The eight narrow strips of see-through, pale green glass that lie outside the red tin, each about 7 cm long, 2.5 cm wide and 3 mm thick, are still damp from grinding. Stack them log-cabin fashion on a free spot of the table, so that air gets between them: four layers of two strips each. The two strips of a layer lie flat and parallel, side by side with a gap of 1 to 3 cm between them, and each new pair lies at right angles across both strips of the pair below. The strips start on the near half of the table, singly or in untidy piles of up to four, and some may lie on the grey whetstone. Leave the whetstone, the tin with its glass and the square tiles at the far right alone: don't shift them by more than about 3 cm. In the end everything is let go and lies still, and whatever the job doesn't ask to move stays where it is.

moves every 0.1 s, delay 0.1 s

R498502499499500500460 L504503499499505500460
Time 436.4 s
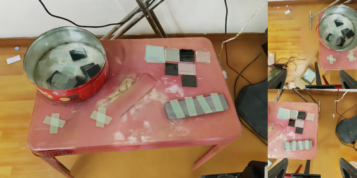C560 R585565327495588547599500511094 L410566314498590544600501503094

R496504499499499500460 L508505499497511500460
R492509497497499500466 L516511498496517500475
R488513496496498500487 L523516497494522499500
R484517495495498499493 L532523495493526499500
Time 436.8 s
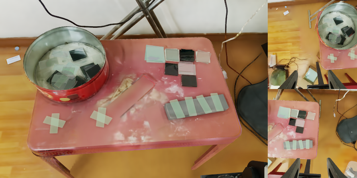C560 R583567326494589545599501513046 L411568314500590543600502496052

R485519494495500499500 L538526494493529499500
R485519494496500498500 L540528493493530500500
R486518494497501498500 L539526495495530500500
R486517494498501498500 L539523496497530501500
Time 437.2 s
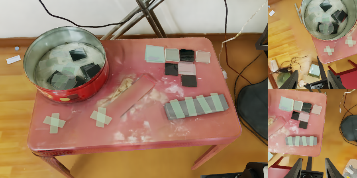C560 R576576324492593535598502518043 L423579312510595530594500467051

R486517494498501498500 L538523496497530501500
R486517494498501498500 L538524496497530501500
R486518494498501498500 L537525497497529501500
R486518494498502498500 L537528497497529501500
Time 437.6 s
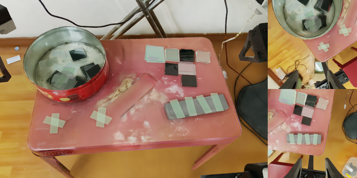C560 R570583323492595530598502521043 L434587310515596522581501441051

R486519494498502498500 L537530497496529502500
R486519495498502498500 L536531497496529502500
R487520495497501498500 L535530497497529503500
R487521495497501498500 L534531497497529503500
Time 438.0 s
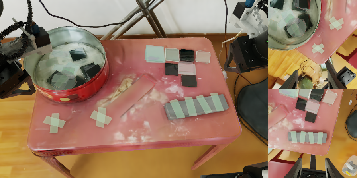C560 R565590321493597525597501522043 L443596309517598513564499423051

R486523495496501498500 L534532496498529504500
R491517497497502498500 L522522498499520503500
R491518498497502497500 L521522498499520504500
R490521498496502497500 L522524498499521505500
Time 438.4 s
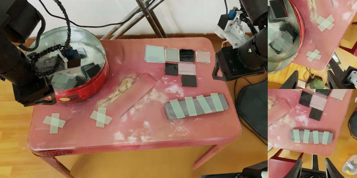C560 R561596319493597521597502524043 L453605308517598506543498410051

R492519497496501497500 L519521496498518505500
R492521496496501497500 L521521494498520505500
R490522496496501497500 L522518496499522506500
R487527494495500497500 L528521494499526507500
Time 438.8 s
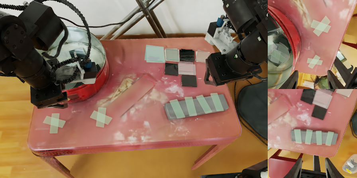C560 R556602318494598517597502526043 L461611308514599503523500403051

R485531494494500496500 L530523493498528508500
R486531494494501496500 L529520495500528507500
R485530495494501496500 L530517497501528507500
R486530495495501497500 L528514500502527506500
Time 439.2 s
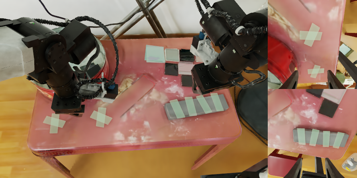C560 R551610316495599511596501529043 L470619305507600498498498400051

R486531495495500497500 L526514502502526506500
R486532493495500496500 L519515502502524505500
R486530494495500497500 L514514501502521505500
R490523495496501497500 L508509501502516504500
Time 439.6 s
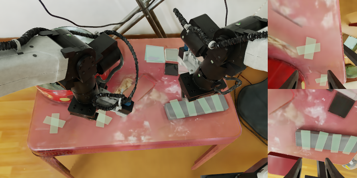C560 R545621314498600505595501532043 L478626305501600498472498404051

R493519495496502497500 L505510501501511503500
R494516495496502498500 L502512500500507502500
R495516493496501497500 L500515498499504502500
R498514493496501497500 L498513496498503503500
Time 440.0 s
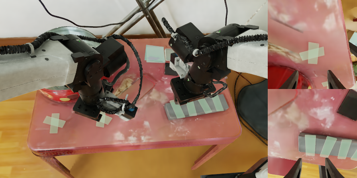C560 R542625315498600504595500531043 L480628306502600501466501406051

R499511492496501498500 L496513494498503503500
R500509493496501498500 L496513494498503503500
R500510492496501498500 L496514493497503504500
R500510491496501498500 L497514494497503504500
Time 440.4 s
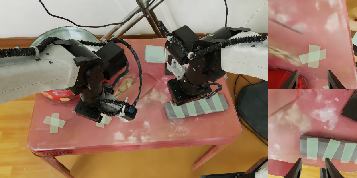C560 R541627315499600503595500532043 L480631307502600501466502406051

R500510491496501498500 L497514494497503503500
R500508491496501498500 L496512493498503503500
R501507491496501498500 L496509493498503503500
R502506491496501498500 L496506493497502503500
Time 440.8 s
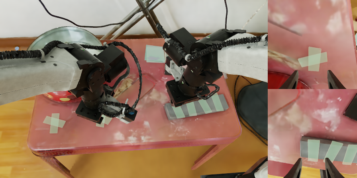C560 R540628315498600503595500532043 L480634307502600501466502406051

R502506491496501498500 L497504494497502503500
R503506491496501498500 L496504493497502504500
R503506491496501498500 L496504493497502504500
R502504492496501498500 L496503493497502503500
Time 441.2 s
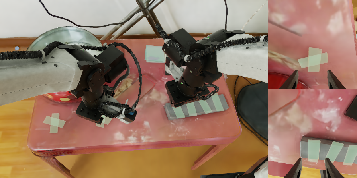C560 R540629315499600503595500532043 L480634307501600501465502406051

R502502494497501498500 L496502494498502503500
R501501496 L496500495498501502500
R502499496 L496500495
R502499497 L497500496
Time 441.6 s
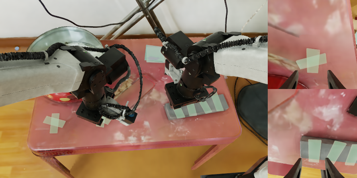C560 R541630314500600501595500531043 L480635306500600500464500407051

R502499497 L498500498
R501499499
hold
hold
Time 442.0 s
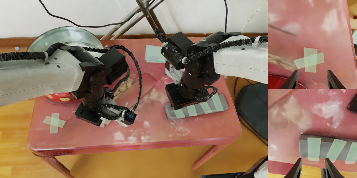C560 R541630313501600499595499531043 L479635305499600499464499407051

hold
R499499502
R499499502
R499499502
R499498502
R499499502
R499498502
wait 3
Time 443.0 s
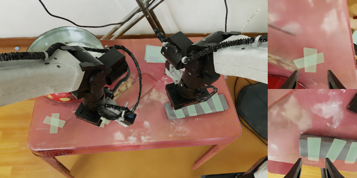C560 R541630313501600500595499531043 L479635305499600499464499407051

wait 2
R500505499 L501505502
R501509499 L501508504
R501512499 L501511505
R501512499 L502509505
R501514499 L502508506
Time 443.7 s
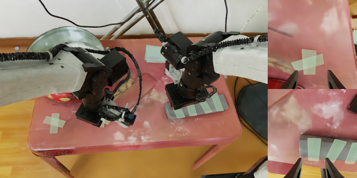C560 R541631313501600499595499531043 L479637305497600498464497407051

R501514499 L502509505
R501516499 L502511504
R501516499501501501500 L502512504
R500514500 L502509505
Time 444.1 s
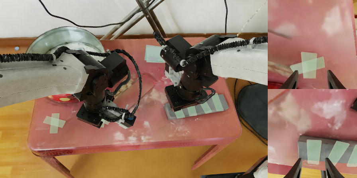C560 R541633312501600499595499531043 L479639305497600498463497407051

R500511500 L503505506
R500508501 L503503505
R501508500 L502502505
R501507499 L502503505
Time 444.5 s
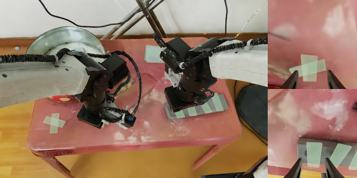C560 R541634313501600499595499531043 L479640305498600498463497407051

R501507499 L502503504
R501506499 L502502503
R500503501 L501502502
R500502501
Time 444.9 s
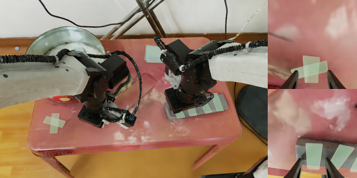C560 R541636312501600500595499531043 L480640306499600499463499407051

hold
hold
hold
hold
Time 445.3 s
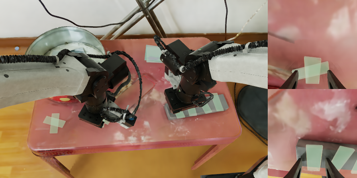C560 R541636312500600500595500530043 L480641306499600500463499407051

R500500499499500500477 L499500500500500500468
R500500499499500500477 L499500500500500500468
R500500500500500500487 L499500500500500500483
R500500500500500500495 L500499500500500500494
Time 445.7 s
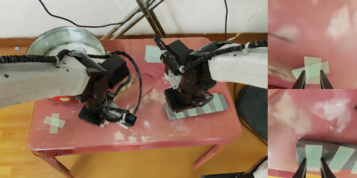C560 R541636312500600500595500530025 L480641306499600499463499407025

R501500500500500500495 L500499500500500500494
R500499500500500500495 L500499500500500500494
R500500500500500500505 L500499500500500500505
R500500499
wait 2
R499494501502500501500
R498489503503500502500
R497483505506500504500
R496477507508500505500
R490476509507497505500
R486480509505494503500
R477485513502488501500
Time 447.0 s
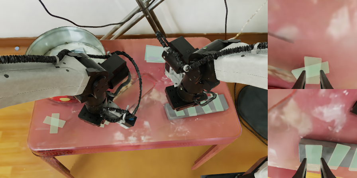C560 R540633314498600504595501530025 L480641306499600499463499407025

R468487516500483500500
R461492518498478499500
R460495517497475497500
R470494511497479497500
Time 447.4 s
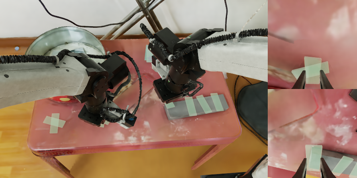C560 R529631320497600504589500545025 L480641306499600499463499407025

R473500509497480497500
R478505506497481497500
R481506505497484497500
R483505504498486498500
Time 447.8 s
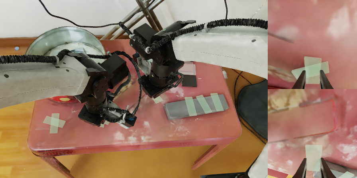C560 R521634324500600501581500559025 L480641306499600499463499407025

R484502505499487498500
R487499504499490499500
R491502502500492499500
R496505499499494499500
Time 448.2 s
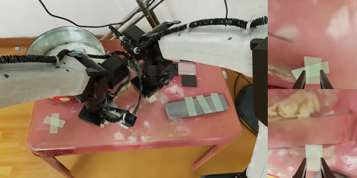C560 R518636325500600500577500564025 L480641306499600499463499407025

R498505500500495499500
R497508500500496500500
R497508500500496500500
R497510500500496500500
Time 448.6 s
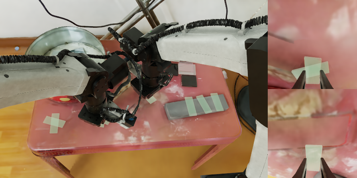C560 R518638325501600499576500565025 L480641306499600499463499407025

R497509500500496500500
R497509500501497500500
R497508500501497500500
R497507501501497501500
